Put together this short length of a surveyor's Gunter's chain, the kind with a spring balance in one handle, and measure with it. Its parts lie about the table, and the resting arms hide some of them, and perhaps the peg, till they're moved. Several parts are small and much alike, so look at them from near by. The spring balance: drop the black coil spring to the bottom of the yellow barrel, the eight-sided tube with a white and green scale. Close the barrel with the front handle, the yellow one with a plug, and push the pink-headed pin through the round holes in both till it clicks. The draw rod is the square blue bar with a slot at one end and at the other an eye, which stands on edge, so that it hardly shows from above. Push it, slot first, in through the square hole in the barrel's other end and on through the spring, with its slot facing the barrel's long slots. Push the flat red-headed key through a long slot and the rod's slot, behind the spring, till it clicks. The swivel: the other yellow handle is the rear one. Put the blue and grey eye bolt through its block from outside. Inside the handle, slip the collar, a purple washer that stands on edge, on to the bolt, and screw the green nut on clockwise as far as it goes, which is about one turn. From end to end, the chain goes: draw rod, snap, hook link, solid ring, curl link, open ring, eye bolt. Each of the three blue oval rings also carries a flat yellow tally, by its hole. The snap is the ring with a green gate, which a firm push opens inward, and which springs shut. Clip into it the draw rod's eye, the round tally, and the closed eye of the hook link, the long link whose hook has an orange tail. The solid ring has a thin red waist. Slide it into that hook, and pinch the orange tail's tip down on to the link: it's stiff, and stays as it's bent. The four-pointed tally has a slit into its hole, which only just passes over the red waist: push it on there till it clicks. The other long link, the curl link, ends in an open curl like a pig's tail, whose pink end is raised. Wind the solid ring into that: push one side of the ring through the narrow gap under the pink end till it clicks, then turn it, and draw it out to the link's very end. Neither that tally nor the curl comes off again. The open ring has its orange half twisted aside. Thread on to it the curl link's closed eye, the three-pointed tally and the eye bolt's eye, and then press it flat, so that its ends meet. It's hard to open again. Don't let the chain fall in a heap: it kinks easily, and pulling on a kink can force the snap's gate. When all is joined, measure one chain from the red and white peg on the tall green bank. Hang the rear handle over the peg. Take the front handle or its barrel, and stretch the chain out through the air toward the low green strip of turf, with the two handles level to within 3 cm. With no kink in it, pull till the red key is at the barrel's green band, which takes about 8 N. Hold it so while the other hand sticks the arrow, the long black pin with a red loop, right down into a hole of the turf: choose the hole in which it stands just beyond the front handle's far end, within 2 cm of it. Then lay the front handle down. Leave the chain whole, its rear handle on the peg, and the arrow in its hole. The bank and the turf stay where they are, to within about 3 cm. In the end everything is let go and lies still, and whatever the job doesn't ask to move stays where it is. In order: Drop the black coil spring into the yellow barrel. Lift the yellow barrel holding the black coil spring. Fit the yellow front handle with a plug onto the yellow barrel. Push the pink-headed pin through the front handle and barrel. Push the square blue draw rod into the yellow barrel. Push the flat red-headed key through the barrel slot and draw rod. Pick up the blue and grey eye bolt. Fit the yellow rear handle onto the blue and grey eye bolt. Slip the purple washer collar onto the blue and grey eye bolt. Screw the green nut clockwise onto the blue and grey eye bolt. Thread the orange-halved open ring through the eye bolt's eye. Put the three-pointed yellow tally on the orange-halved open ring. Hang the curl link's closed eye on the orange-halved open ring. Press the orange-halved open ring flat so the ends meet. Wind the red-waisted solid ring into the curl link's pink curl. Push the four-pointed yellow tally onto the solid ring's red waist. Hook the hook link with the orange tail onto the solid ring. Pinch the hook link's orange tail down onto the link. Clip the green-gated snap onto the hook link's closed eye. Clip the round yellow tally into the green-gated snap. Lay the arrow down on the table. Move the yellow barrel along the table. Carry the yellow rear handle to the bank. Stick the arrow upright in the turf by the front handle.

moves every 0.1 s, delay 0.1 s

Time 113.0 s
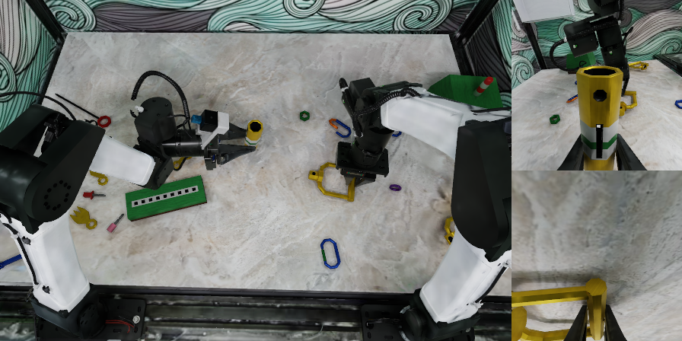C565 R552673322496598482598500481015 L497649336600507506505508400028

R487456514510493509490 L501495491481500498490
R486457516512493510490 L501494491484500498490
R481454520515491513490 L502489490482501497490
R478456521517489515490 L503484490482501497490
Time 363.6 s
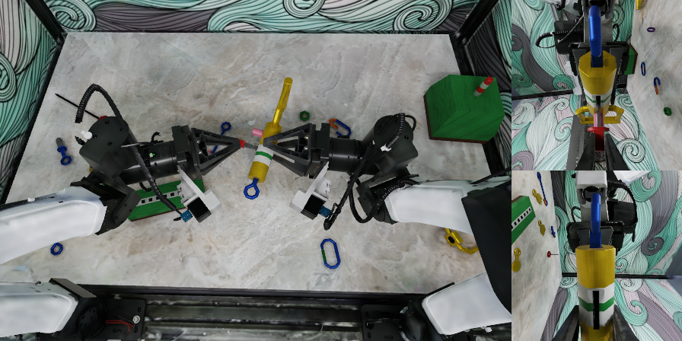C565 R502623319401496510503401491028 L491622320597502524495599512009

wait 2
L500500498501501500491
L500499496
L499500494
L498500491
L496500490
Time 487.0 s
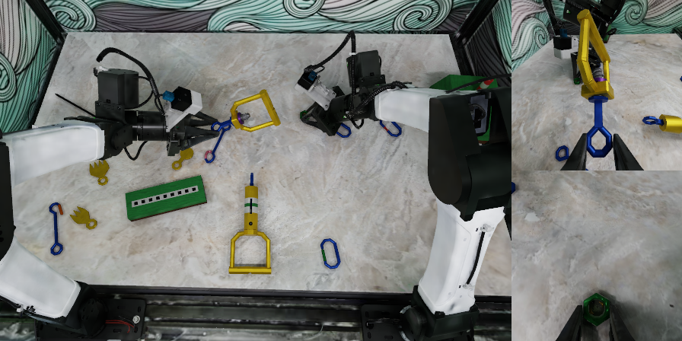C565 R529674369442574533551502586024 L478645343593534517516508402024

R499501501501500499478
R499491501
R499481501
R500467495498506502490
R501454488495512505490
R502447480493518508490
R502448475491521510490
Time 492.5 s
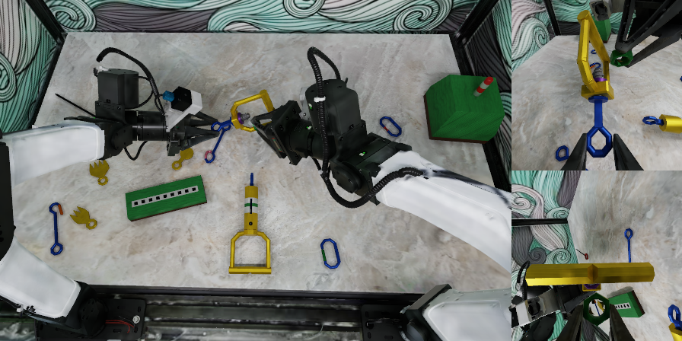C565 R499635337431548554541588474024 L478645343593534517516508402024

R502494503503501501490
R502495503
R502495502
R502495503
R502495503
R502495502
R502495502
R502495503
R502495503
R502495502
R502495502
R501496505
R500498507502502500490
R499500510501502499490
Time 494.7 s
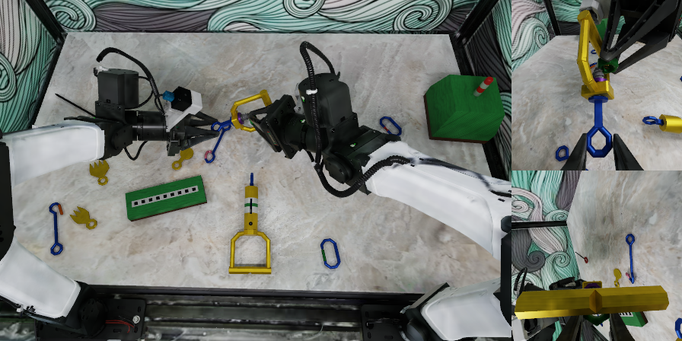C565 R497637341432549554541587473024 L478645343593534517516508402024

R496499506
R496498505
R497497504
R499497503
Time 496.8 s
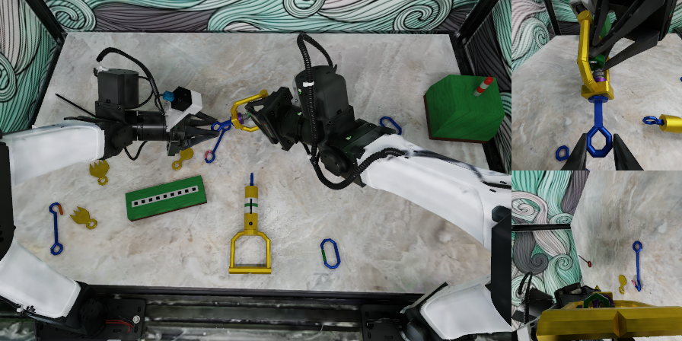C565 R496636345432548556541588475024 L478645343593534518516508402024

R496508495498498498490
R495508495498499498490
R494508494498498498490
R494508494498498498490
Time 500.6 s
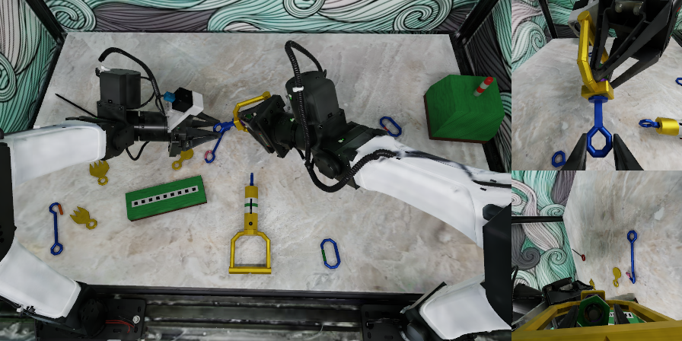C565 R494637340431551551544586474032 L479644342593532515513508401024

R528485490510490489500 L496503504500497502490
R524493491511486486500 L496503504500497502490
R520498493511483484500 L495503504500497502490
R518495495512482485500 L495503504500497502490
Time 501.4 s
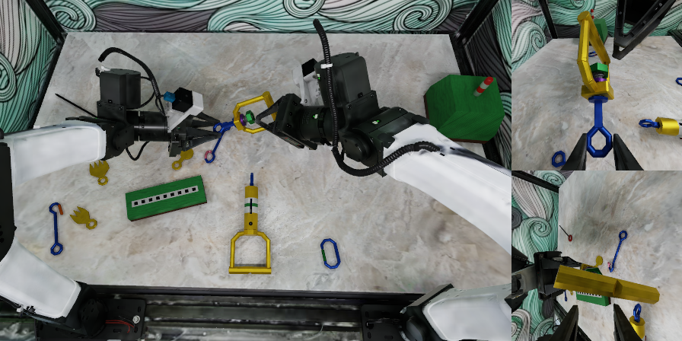C565 R503632337428559538566574510032 L479644342594532515513508401024

R516495498514477489500 L496504503
R515498499513477490500 L496504503
R515500500513477490500 L497503503
R515502500513477491500 L497504503
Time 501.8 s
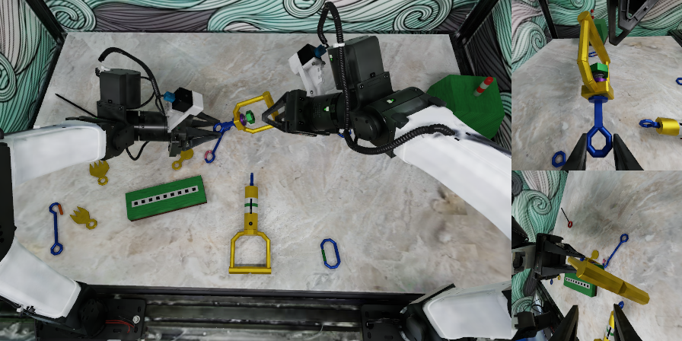C565 R506630338426561529567565535032 L479644342594532515513508401024

R515501500513476493500 L497504503
R514500501513476494500 L496504503500498502490
R513500501514476496500 L496504503499497502490
R512501500514475497500 L496504503499497502490
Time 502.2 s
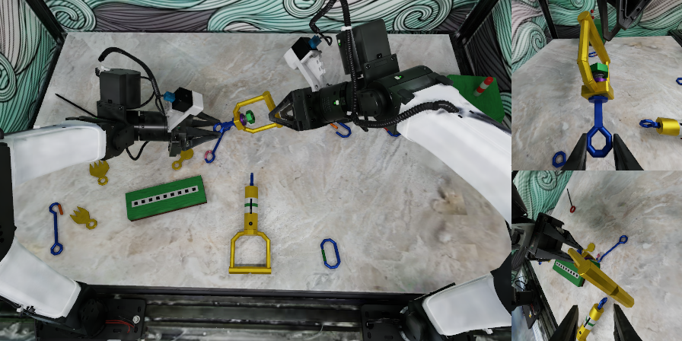C565 R509629340424562519558553561032 L479644342594532515513508401024

R512501500514475498500 L497504503
R511501501514476499500 L497504503499498502490
R511500501514476501500 L497504503
R510501500514476502500 L496504503499498502490
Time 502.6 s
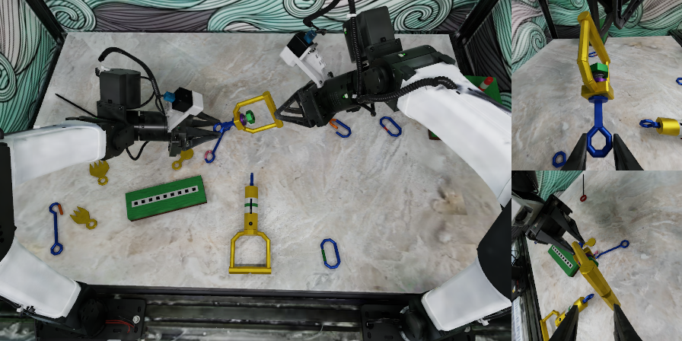C565 R511629342421561510542541581032 L479644342594532515513508401024

R509500500514477504500 L497504503499498502490
R508501500514477505500 L497504503
R507501499514478506500 L497504503
R506500500515478507500 L497504503499498502490
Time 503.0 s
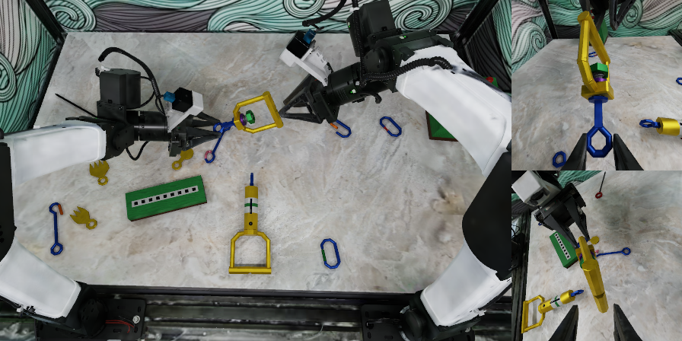C565 R512630344418558502523530593032 L479644342594532515513508401024

R506501500515479508500 L497504503499498502490
R506500500515480510500 L497504503
R505500499515481511500 L497504503499498502490
R504500498515482512500 L497504503
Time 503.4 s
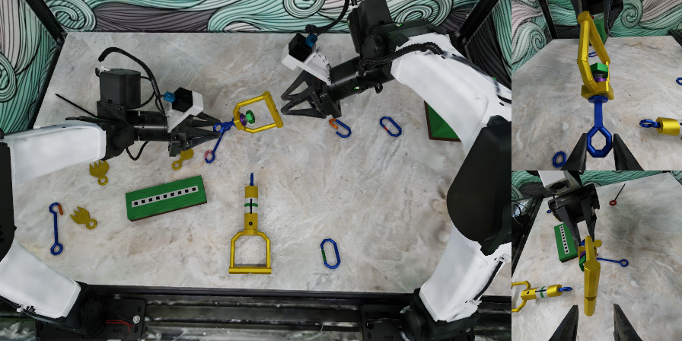C565 R512631347415552495501512599032 L479644342594532515513509401024

R503500498516484513500 L497504503
R502499498516485514500 L497503503
R501499498513488512500 L498503503
R499499498511490511500 L498502503
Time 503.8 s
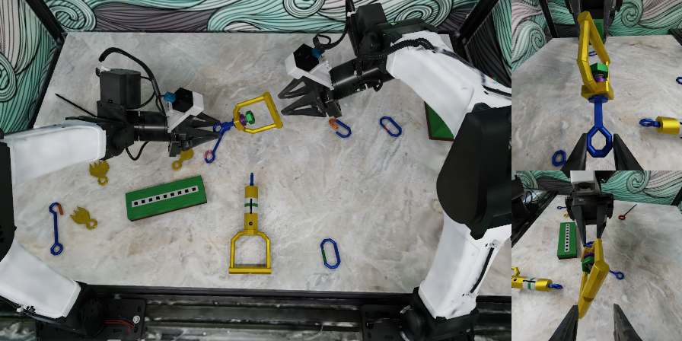C565 R510632348411545489484492598032 L479644342593533515513508401024

R497499497508492510500 L498502502
R498499496505494508500 L498502502
R500499498501497506500 L498502502
R503499498499499504500 L498502502
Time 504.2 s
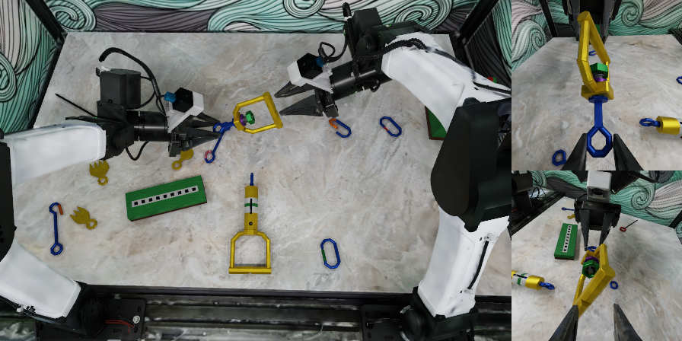C565 R509632348409540487478480595032 L479644342593533515513508401024

R503498498497501503500 L498502502
R504499498496501502500 L498502502
R504499498495501501500 L498501502
R504500497495501501500 L499501501
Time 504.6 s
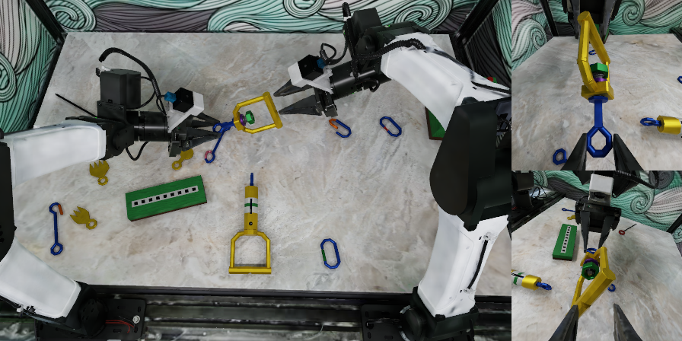C565 R509632348409539487477477595032 L479645342593534516514508401024

R504500497495501501500
R504500497494502501500
R504500497494502501500
R504500497494502501500
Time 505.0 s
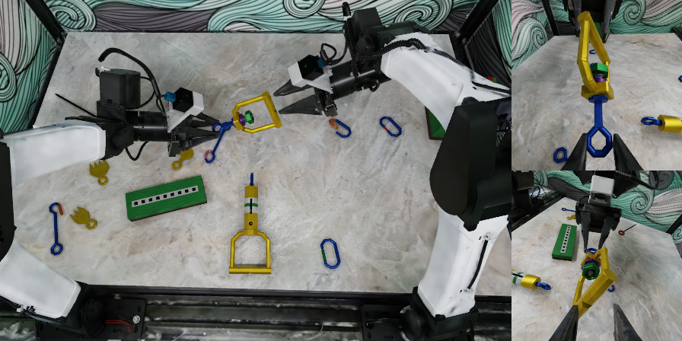C565 R509632348409539487477476594032 L479645342593534516515508401024

R504500496493502501500
R505501496493502501500
R504501495493501500500
R504501495494501500500
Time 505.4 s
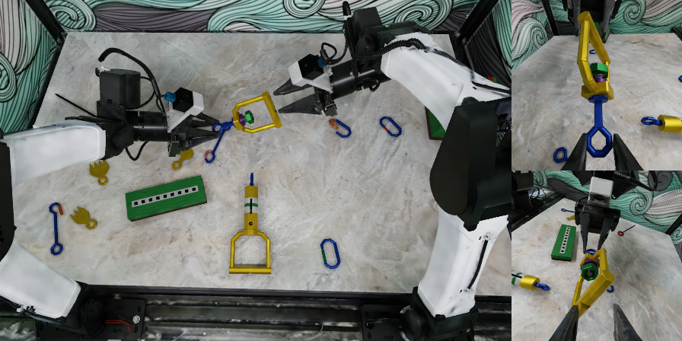C565 R509631348408538487477476594032 L479645342593534516515508401024

R504502495494501500500
R505501496494501500500
R505501496494501500500
R506502496488505500523
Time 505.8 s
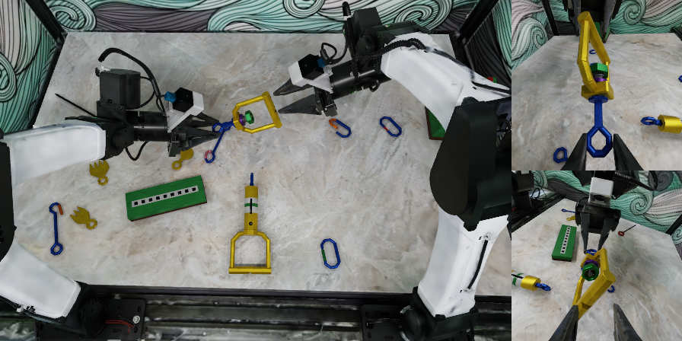C565 R509631348409538487477478595032 L479645342593534516515508401024

R508503495482509500523
R507503495483509500513
R506499495487507500500
R498492496494504501500
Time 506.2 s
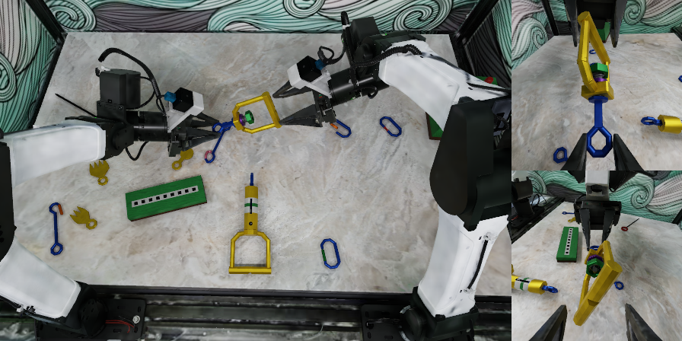C565 R509636347408538487482491598054 L479645342593534516515508401024

R490491495497502502500
R485495492498502502500
R481496491
R480496492
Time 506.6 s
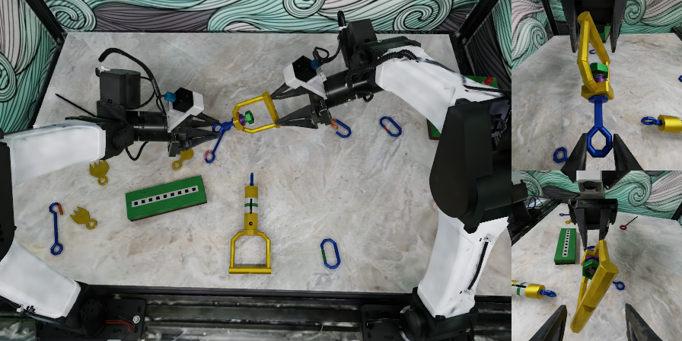C565 R505637346408537487483493598054 L479645342593534516515508401024

R481494496
R489493498
R491494498
R493494498
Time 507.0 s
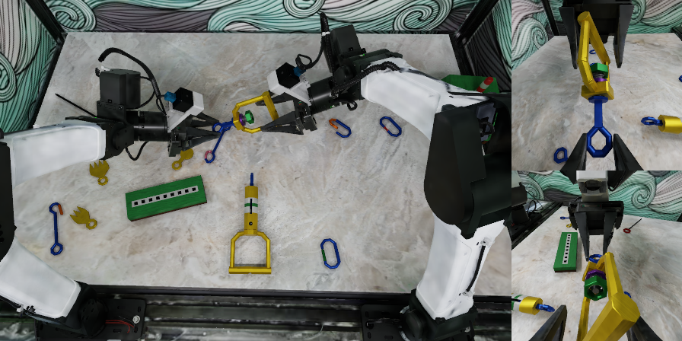C565 R500639346407535487483494598054 L479645342593534517515508401024

R493495497
R494495496
R495495497
R496495498
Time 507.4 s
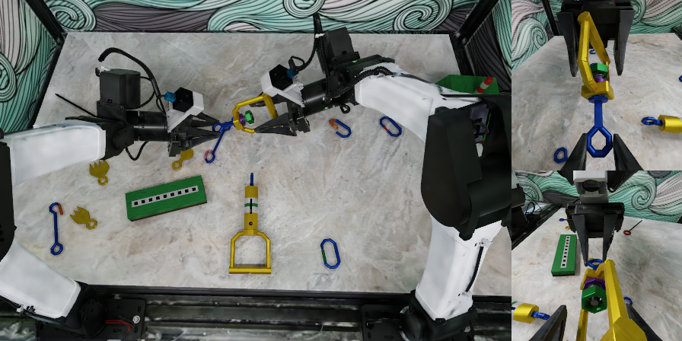C565 R496639345407534486483494598054 L479645342593534517515508401024

R496495498
R495496497
R498496497
R500496497
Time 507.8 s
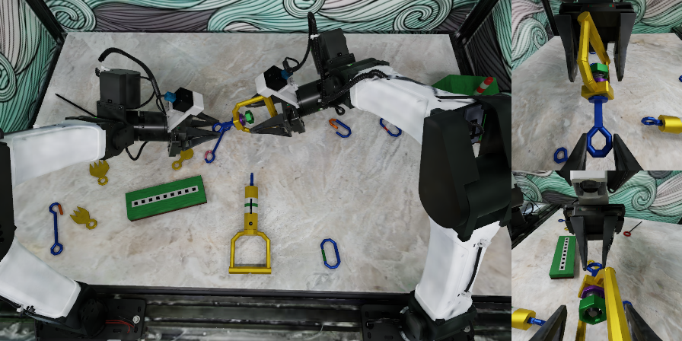C565 R494640345407534486483493598054 L479645342593534517515508401024

R503495498
R503495498
R504494498
R504494498
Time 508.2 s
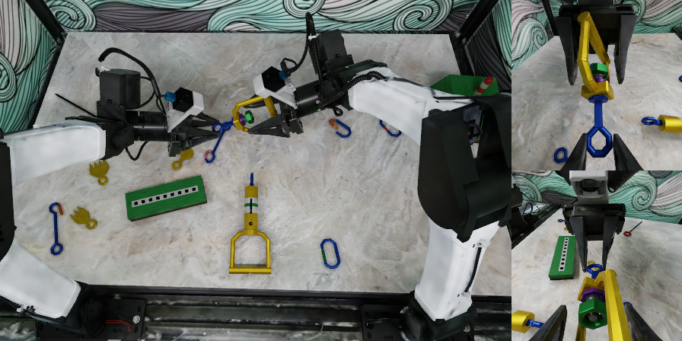C565 R494640345407534487484493598054 L479645342593534517515508401024

R504494498
R504494498
R504494498
R504494498
R504494498
R503495498
R502496499
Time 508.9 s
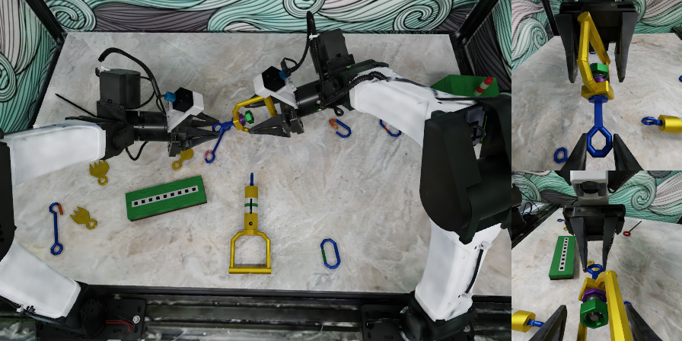C565 R494639345407535488484493599054 L479645342593534517515508401024

hold
R501502500
R501502500
R501502500
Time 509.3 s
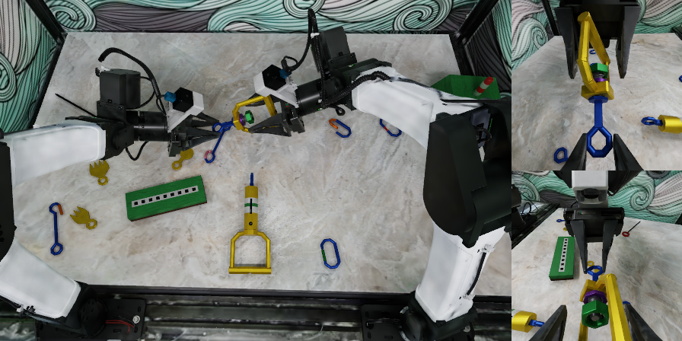C565 R494638344407536488485493599054 L479645342593534517515508401024

R501502500
R501502500
R501502500
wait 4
R501501500500500500460
R501500500500500500460
R501500500500500500464
R500500500500500500478
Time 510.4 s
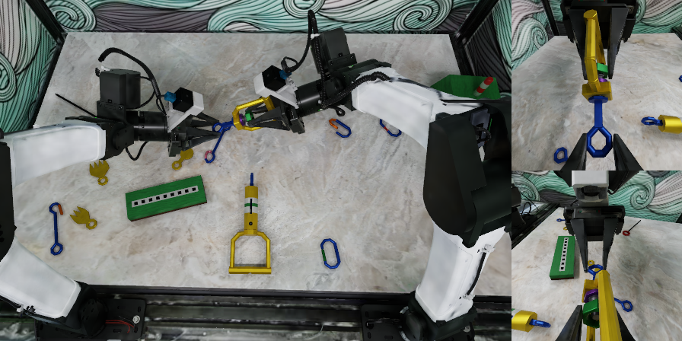C565 R494638344407536488485493599024 L479645342593534517515508401024

R500500500500500500478
R501500500500500500478
R501500500482507497490 L501500500
R501500500463514494490 L503500499
R500500500448520492490 L503499499
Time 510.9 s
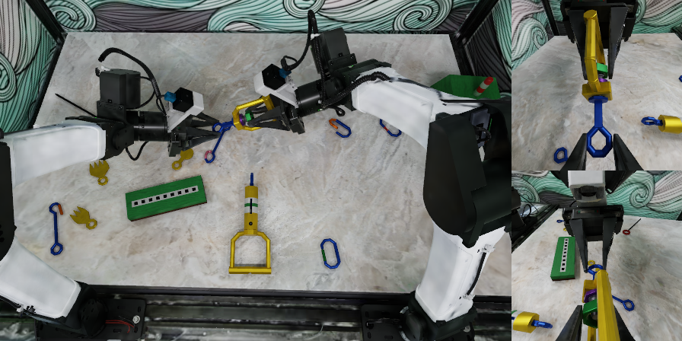C565 R495639344407536488490505599024 L479645342593534517515508401024

R500499500440523491490 L503499500
R500499500436524490490 L502498500
R500499500434525490490 L502498500
R500499500433525490490 L502498501
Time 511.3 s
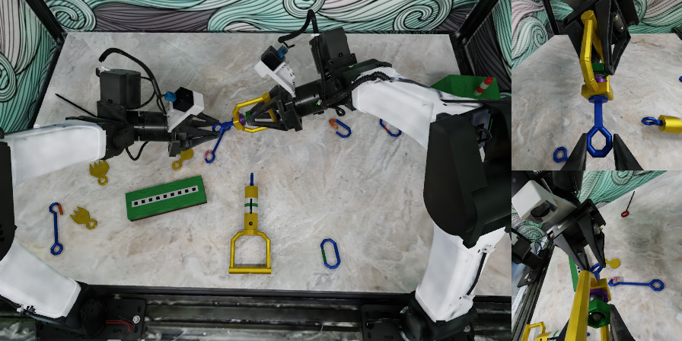C565 R495639344407536489513559580024 L479645342593534517515507401024

R500499500433525490490 L502497501
R500498500433525490490 L502497501
R499498501432525490490 L502496501
R499497501432525490490 L502496501
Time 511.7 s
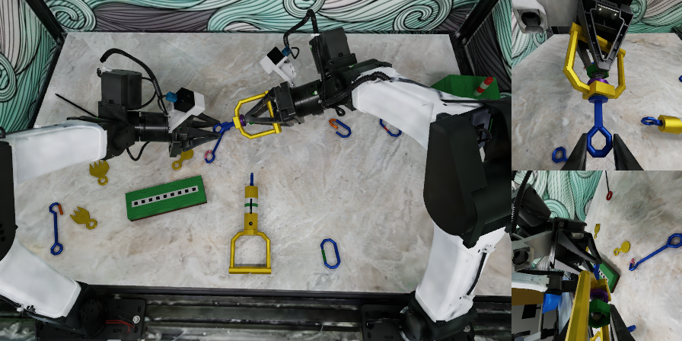C565 R495639344407536489532592524024 L479646342592534516515507401024

R499497501432525489490 L502496501
R499498501432525490490 L502495502
R499498502432525490490 L502495502
R498499502432525490490 L502496502
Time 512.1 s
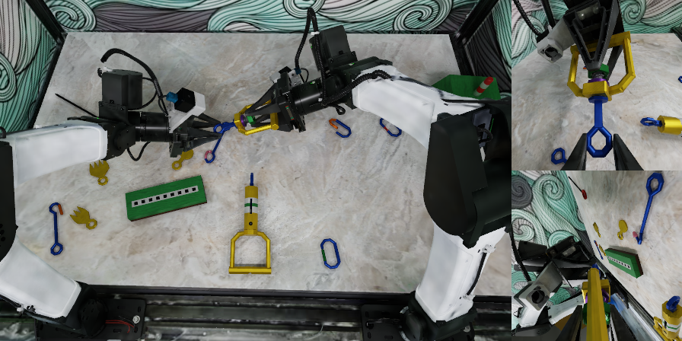C565 R495639343408537489537582456024 L479645342593534516515507401024

R498499502432525490490 L502496502
R498499502432525491490 L502496502
R497500502432525491490 L501496502
R497500502450518494490 L501497502
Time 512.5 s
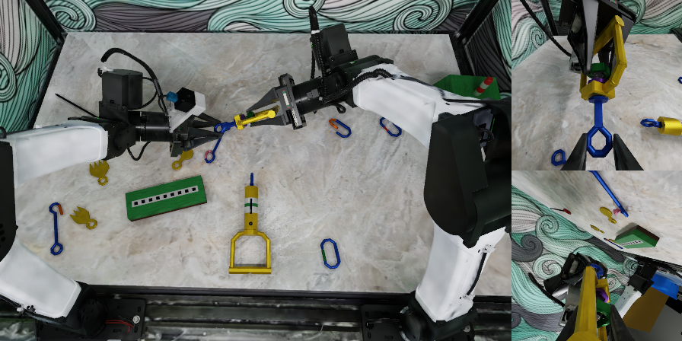C565 R495638343408537490524535409024 L480645342593534516514507401024

R497500502469511497490 L501497502
R497501502484505499490 L501497503
R497501502491502500490 L501497502
R497501502495500501490 L501497502
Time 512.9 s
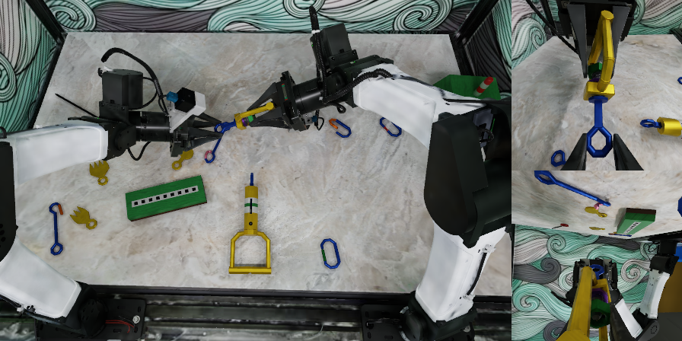C565 R495638343408538490515510402024 L480645342593533516514507401024

R497501502497499501490 L501497502
R497501502 L501497503
R497501502 L500497503
R497501502 L500497503
R497501502 L500497502
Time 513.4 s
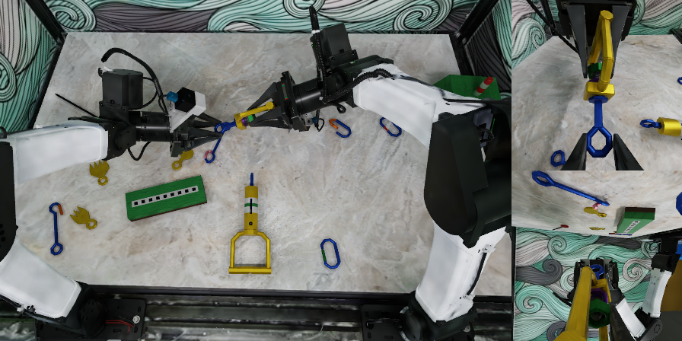C565 R495638343408538490515509401024 L480645342593533516514507401024

R497501502 L500498502
R498501501 L501498502
R498500500 L501497501
L501497501
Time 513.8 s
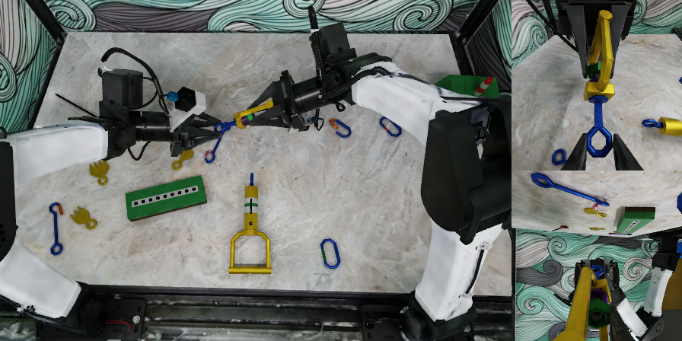C565 R495638344408537489515507401024 L480645342593534517515507401024

L501497501
L501497501
L501497501
L501497501
L501497501
L501497501
L501497500
L501497500
R499499500521492504490 L501497501
R499500499540485507490 L502497501
R499499499556478509490 L502496501
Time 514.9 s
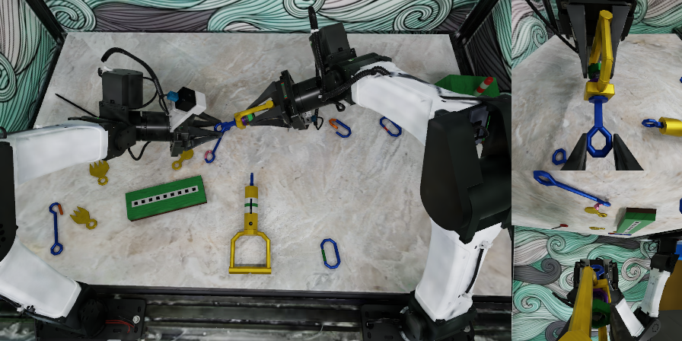C565 R495638344408537489519519404024 L479645343592534517515507401024

R498500499565475511490 L502496500
R499499499570473511490 L503496500
R498499498572472511490 L503496499
R498499498573472512490 L503496499
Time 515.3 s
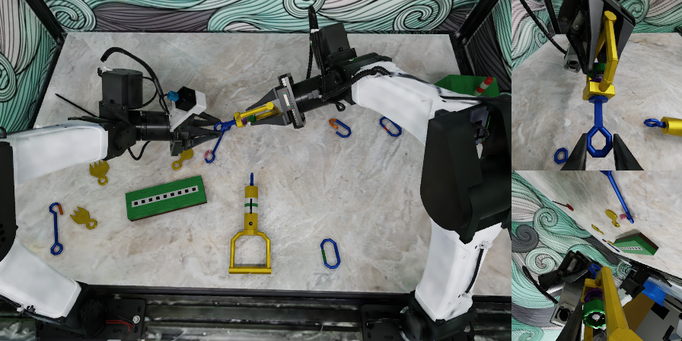C565 R495639344408537489535571439024 L479645343592534518516508402024

R498499497574472512490 L503496499
R499499497574472511490 L503496498
R499499497575472511490 L504496498
R499499496575472511490 L504496498
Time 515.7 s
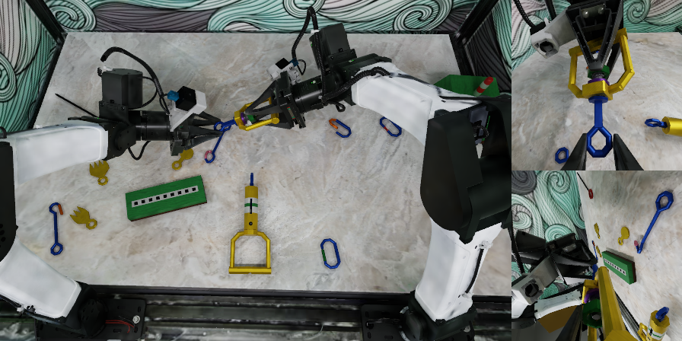C565 R495639345407536489535593507024 L479645343592535518517508402024

R499499496576472511490 L504496497
R499498496576472511490 L504496497
R499498496576472511490 L503496498
R500497496575472511490 L503496498
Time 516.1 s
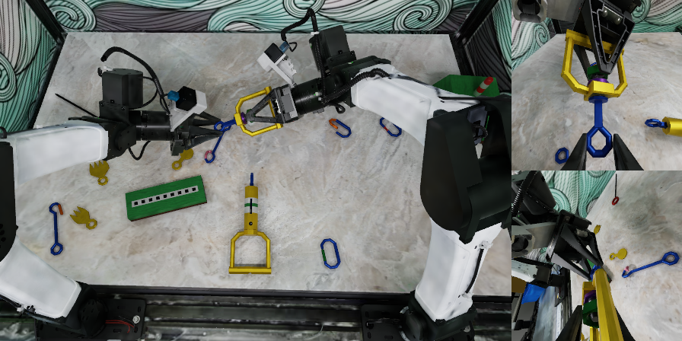C565 R495639345407535488516567572024 L479645343592535518517508402024

R500497496576472511490 L503496497
R499497496576472511490 L503496497
R499498495575472511490 L503496497
R499498495575472511490 L503496497
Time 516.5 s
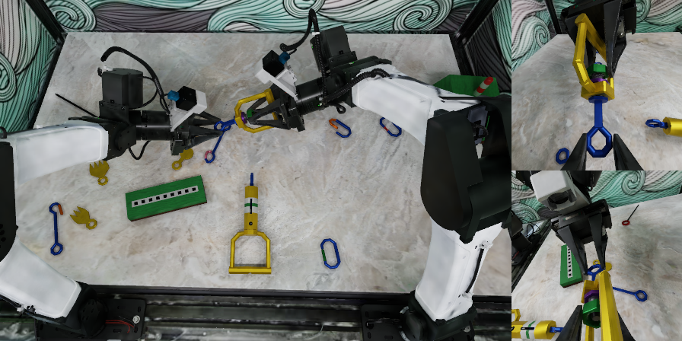C565 R495639346407536488486496599024 L479645343592534519517509402024

R499498495575472511490 L503496497
R498499495575472511490 L503496497
R498499495574472511490 L503497497
R498499495554479508490 L503497497
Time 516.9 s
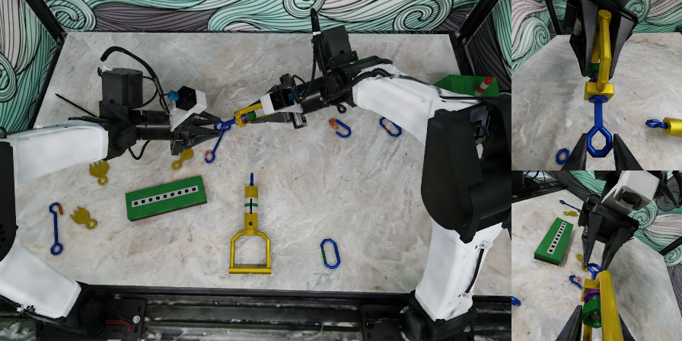C565 R495638346407536489468440573024 L479645344592534518516509402024

R498500494534486505490 L503497497
R498500495518493502490 L503497497
R498500495509496501490 L503497497
R498500495504498500490 L502497497
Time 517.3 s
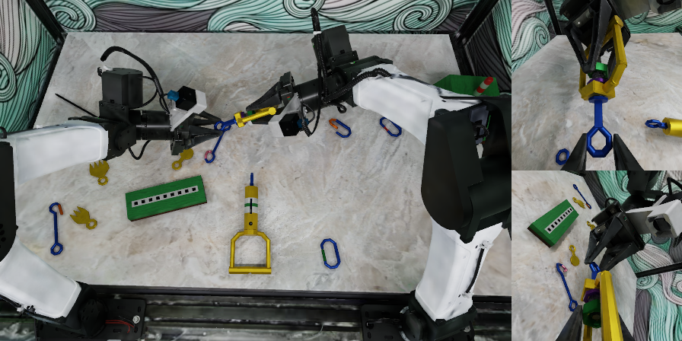C565 R495638346407536489463421549024 L480645343592534518516509402024

R498500495 L502497497
R498500495 L502497498
R498500495 L502497497
R498500495 L502497498
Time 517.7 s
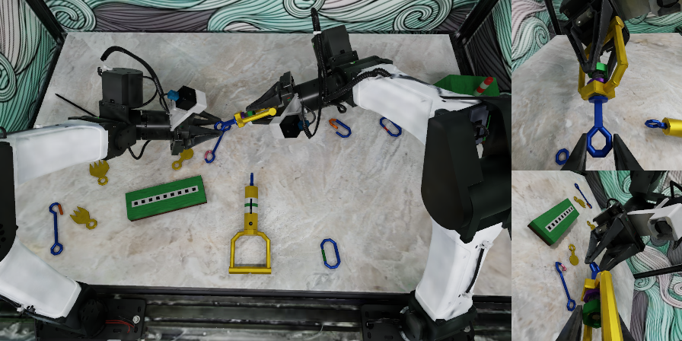C565 R495638346407536489463420548024 L480645343592534518516508402024

R498500495 L502497498
R498500495 L502497498
R498500495 L502497498
R498499496 L503496499
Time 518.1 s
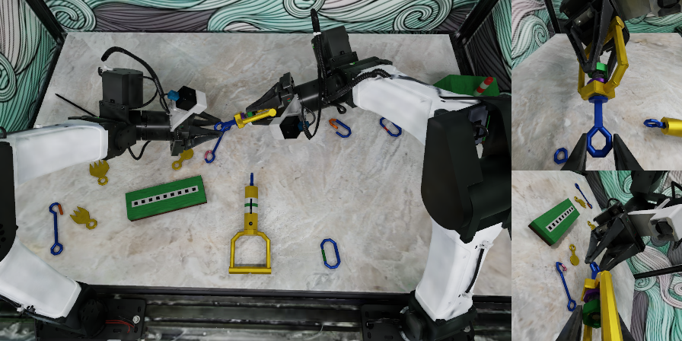C565 R495639345407536489463420548024 L479645343592535518516507402024

R498498497 L503495499
R498498497 L503495500502501498490
R498497497 L503495500502501498490
R499497497 L503495500502501498490
